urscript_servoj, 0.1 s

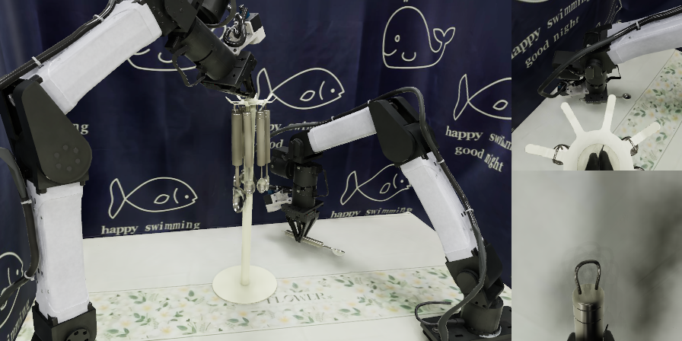R joints 31 128 101 -63 -2 -9, 364 -134 43, -1 4 -100, 64 -77 -4, 15. L joints -54 95 126 -68 1 0, 242 24 429, 47 -65 -60, -81 -58 0, 0. Camera -523 178 550, 92 -20 -33, -21 -98 1
servoj([0.5374, 2.2285, 1.7627, -1.0994, -0.0296, -0.1514]) # right
rq_move(214) # right
servoj([-0.9481, 1.6579, 2.1983, -1.1932, 0.0098, 0.0017]) # left
rq_move(255) # left

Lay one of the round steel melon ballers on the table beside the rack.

servoj([0.5603, 2.2920, 1.8085, -1.1105, 0.0056, -0.1293]) # right
rq_move(255) # right
servoj([-0.9466, 1.6819, 2.2333, -1.2257, 0.0130, 0.0003]) # left
